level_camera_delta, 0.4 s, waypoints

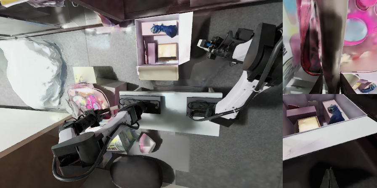R 51 845 30, -81 54 24, 29 1 96, 0. L -464 683 -349, 5 100 1, -35 1 94, 26. Camera 987, -29 91 -28, 95 30 0

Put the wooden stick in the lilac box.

R500500500 L488394506499502504493
